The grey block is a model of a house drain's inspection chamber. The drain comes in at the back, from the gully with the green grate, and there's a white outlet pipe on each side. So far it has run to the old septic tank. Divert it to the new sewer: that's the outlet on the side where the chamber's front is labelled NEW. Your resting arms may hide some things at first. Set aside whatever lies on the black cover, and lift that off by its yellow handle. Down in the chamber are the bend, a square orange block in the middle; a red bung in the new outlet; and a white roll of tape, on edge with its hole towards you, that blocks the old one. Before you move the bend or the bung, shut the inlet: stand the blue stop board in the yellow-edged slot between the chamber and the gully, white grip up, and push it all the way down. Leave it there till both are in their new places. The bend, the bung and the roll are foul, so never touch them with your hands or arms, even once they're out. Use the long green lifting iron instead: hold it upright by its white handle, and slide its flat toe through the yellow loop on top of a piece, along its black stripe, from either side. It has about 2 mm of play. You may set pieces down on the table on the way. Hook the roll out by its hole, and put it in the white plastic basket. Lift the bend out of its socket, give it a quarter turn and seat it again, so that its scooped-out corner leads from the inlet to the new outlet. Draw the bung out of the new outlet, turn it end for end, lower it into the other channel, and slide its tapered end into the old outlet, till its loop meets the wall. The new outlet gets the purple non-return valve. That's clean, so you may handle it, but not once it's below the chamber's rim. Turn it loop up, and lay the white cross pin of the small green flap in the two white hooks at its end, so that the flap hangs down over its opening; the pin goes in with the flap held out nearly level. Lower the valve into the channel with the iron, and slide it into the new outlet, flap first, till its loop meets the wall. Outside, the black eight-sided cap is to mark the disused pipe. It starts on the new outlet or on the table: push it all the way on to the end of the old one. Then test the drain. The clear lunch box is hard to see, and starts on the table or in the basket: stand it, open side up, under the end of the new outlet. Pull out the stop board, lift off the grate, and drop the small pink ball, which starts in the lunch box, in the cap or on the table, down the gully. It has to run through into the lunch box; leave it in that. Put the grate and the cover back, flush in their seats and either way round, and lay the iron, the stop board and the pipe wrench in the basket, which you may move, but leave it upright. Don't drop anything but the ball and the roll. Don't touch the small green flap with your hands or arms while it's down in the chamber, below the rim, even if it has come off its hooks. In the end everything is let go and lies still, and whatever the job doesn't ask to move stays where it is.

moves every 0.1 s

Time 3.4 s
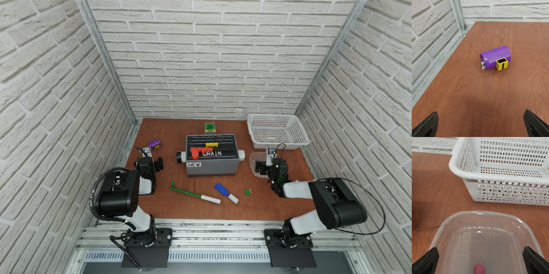C550 R588698377502545589600493502096 L426699377471542586596511527096

R500491498 L500491498
R499483496 L499482496
R499464491 L499462490
R499449487 L500446486501501500500
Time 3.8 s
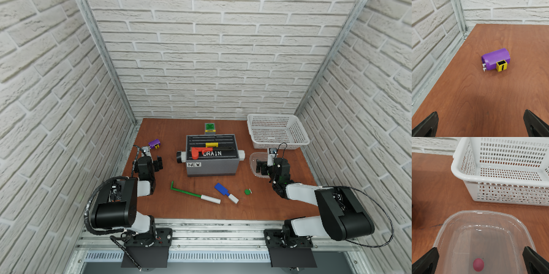C550 R588693374501545589600493502096 L426692375471541586596511527096

R497437479498496500500 L505436477497508500500
R495435471494491499500 L511436470492515499500
R490444458487482498500 L523447458484528499500
R485456449481474497500 L535461450477539499500
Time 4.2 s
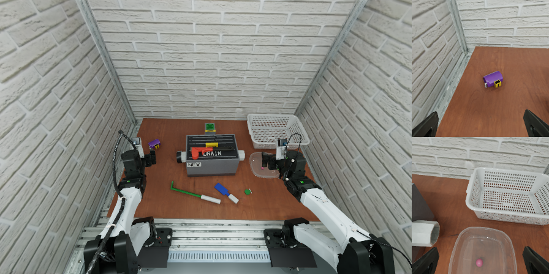C550 R587666367493540591599493510096 L426665366480537591598512517096

R481469444477469496500 L544476447472547498500
R475476441475465496500 L552484446470553496500
R473483444476465497500 L554486448474552495500
R474485447479466499500 L554485450478549493500
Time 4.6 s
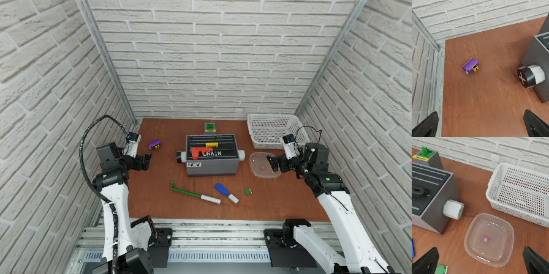C550 R583652354473555579592493537096 L433653354514557581596512474096

R476489454482470500500 L550487454483542493500
R478490460485474501500 L544485458487536493500
R481493469489480501500 L535488466491527494500
R486494475493485501500 L527491473494520495500
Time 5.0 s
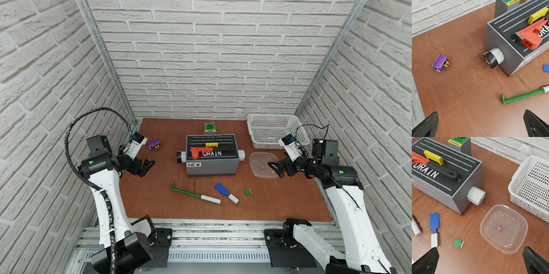C550 R579649346458565564582498556096 L441649345538567564584504446096

R490496482496490501500 L520495481496513496500
R493496488497493502500 L514496487498509496500
R494494492499495502500 L511494493500506496500
R495493494500497502500 L509493495501504496500
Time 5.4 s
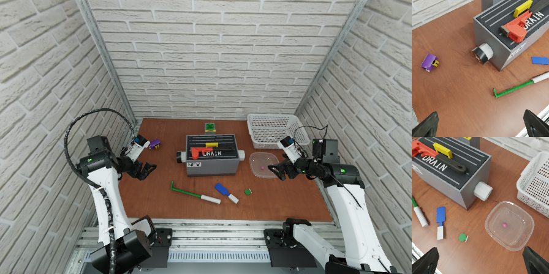C550 R578650343456567559580499560096 L443650342542569558580502440096

R496493495501497502500 L508492497501503496500
R496493496500497502500 L508492497501503496500
R496494497 L506493498501502496500
R497496498 L504496499501501497500
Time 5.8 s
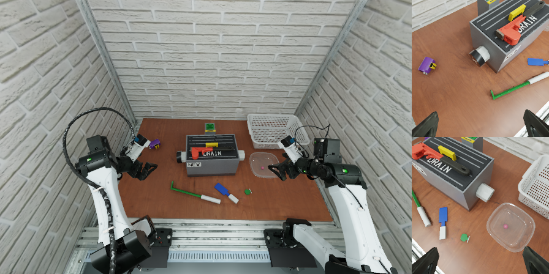C550 R577648342454566559578500562096 L445648341545568558578500438096

R498499498 L502498499
hold
hold
hold
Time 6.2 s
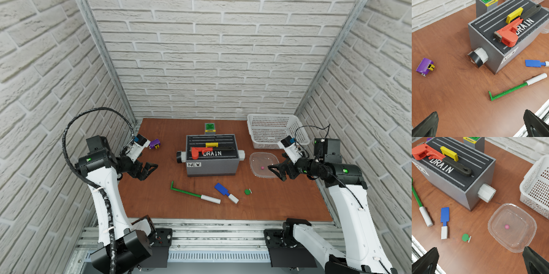C550 R577648342453566558578500563096 L445648341547567558578499438096

hold
L491503506497494500500
L482505512494488499500
L473510517488479494500
L467513519483472490500
L467516519481469488500
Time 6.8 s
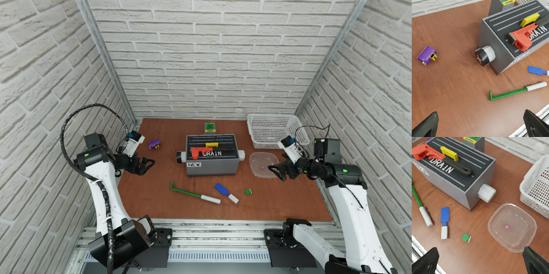C550 R577648342453566558578500563096 L440650345543570557587485453096

L468516517481469488500
L471515516482470488500
L472515515482471489500
L475518516481471488500
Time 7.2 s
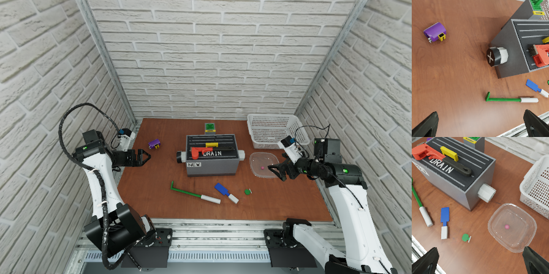C550 R577648342453566558578500563096 L433654350539574554592465482096

L477519516480470488500
L478520517480470488500
L479521518480470489500
L482521518480470490500
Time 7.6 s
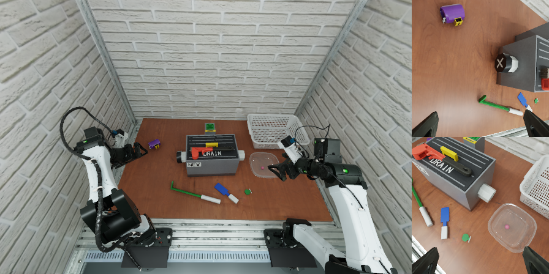C550 R577648342453566558578500563096 L427660356537579549586450515096

L485522518480470490500
L488523518480471491500
L489524518480471492500
L492526519480471492500
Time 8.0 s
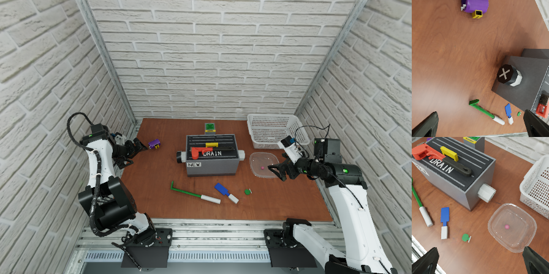C550 R577648342453566558578500563096 L426666361536583542571446545096

L494527520479470493500
L499529521479470494500
L502530522478470494500
L507531521478470496500
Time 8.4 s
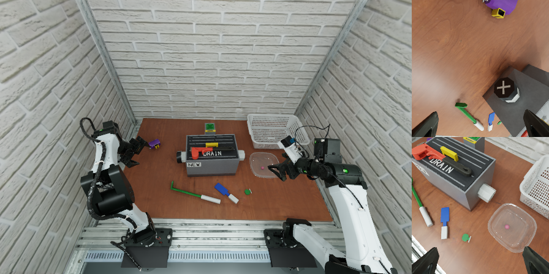C550 R577648342453566558578500563096 L428675368535587533551452571096

L509531521478471497500
L514532519479472499500
L516532518480473500500
L518531515481475502500
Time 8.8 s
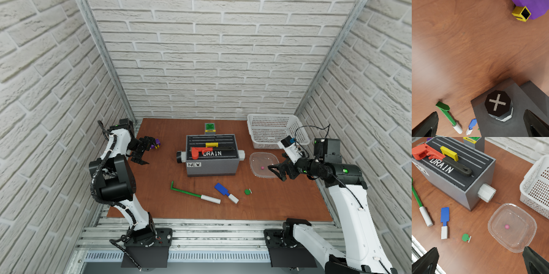C550 R577648342453566558578500563096 L435684374534591523532466589096

L520529514482476503500
L521528512484478504500
L522528509484479504500
L526529505484480506500
